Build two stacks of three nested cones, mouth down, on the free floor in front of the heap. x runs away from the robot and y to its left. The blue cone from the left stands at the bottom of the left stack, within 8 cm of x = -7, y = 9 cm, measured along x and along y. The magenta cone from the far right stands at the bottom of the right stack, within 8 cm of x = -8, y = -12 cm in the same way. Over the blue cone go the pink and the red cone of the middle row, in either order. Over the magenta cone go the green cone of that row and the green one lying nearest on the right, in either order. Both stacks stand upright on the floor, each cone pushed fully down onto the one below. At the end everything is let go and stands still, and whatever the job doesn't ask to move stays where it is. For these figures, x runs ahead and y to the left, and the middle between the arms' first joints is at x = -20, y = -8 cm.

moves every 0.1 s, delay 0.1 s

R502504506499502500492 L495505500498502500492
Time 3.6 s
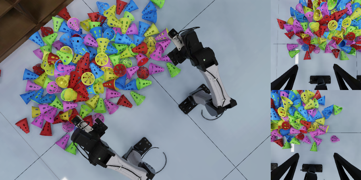C588 R542806315468589531573502568092 L442805222469589534572499569092

R503508511499504499492 L490510501497505500492
R512524531497512498484 L473529500492514499484
R519538549495520497484 L457547499488523498484
R530550562494526496484 L448563494487531496484
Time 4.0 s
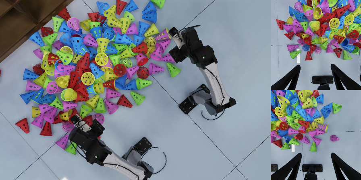C588 R544810319471591530577503564075 L437809221471591531576502565075

R535554565495529496487 L447569493488537496487
R543555561496530496492 L455568487493540496491
R547555556497530496500 L460566485497541497500
R547553547498527496500 L474557488501534498500
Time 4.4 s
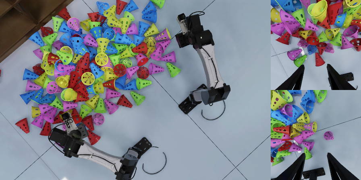C588 R556829336485595526592504538059 L421833216488597523591502541059

R545550538498524496500 L484548493503527499500
R531541526500517497500 L495531501504519500500
R518535518502511498500 L499519504504512500500
R508522511503505498500 L501510505504507499500
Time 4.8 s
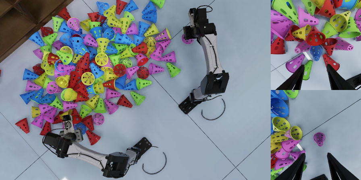C588 R568845345494597523599502517059 L415848212494597523598501519058

R504512509503503499500 L503507504503504498500
R504505509503503499500 L504505503503503497500
R504504506501503499500 L506505502502502496500
R504505503 L507505502502502495500
